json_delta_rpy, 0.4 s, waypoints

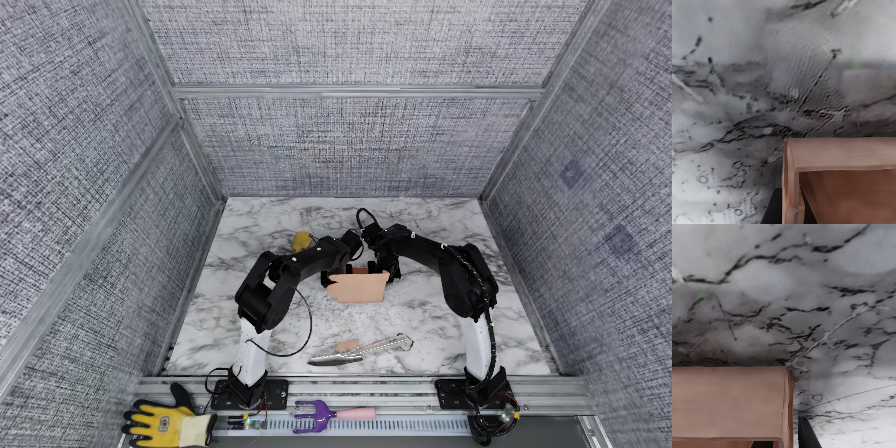R 325 -79 15, -7 3 -100, 2 -100 -3, 15. L 324 66 16, 12 -4 -99, 3 -100 4, 7. Camera -124 72 881, 64 0 -77, 0 -100 0

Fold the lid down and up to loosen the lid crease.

{"right": {"grip": 0.17}, "left": {"position": {"x": -3.0, "y": -2.8, "z": 4.0}, "rotation": {"roll": 0.2, "pitch": -0.2, "yaw": -0.6}, "grip": 0.05}}
